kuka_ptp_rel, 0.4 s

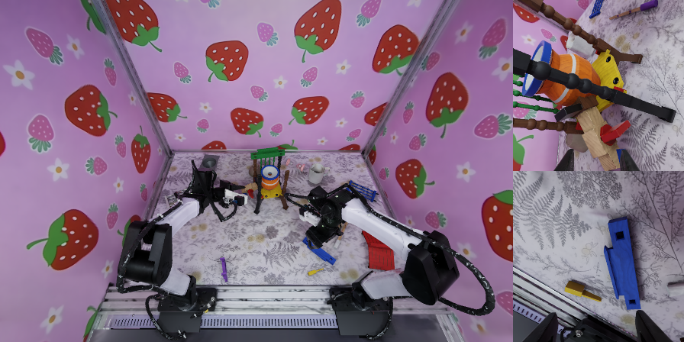R joints 31 81 59 -71 -11 -3, 171 -168 110, -14 12 -98, 54 -82 -18, 61. L joints -9 87 50 -4 45 89, 361 120 164, 40 -80 -45, -66 9 -75, 36. Camera -124 55 882, 64 0 -77, 0 -100 -1

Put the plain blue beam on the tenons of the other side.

R: PTP_REL {A1 1.99, A2 -1.82, A3 -6.41, A4 5.21, A5 4.40, A6 -3.78}
R: GRIP(61.8)
L: GRIP(36.0)
